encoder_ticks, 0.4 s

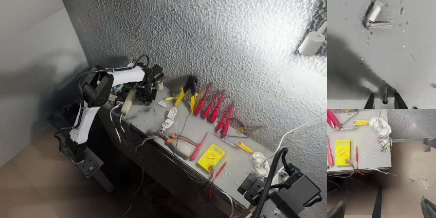R joints -14 78 99 -85 -7 -10, 274 -354 308, 46 2 -89, -1 -100 -3, 92. L joints -4 129 98 -61 1 -37, 422 278 15, -1 0 -100, 54 -84 0, 22. Camera -19 -222 986, 41 35 -84, 66 -76 0
1892,2930,3172,1080,1972,1929,92,1997,3512,3167,1358,2056,1630,22

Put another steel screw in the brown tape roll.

1892,2930,3172,1080,1972,1929,92,1997,3523,3171,1356,2058,1629,0
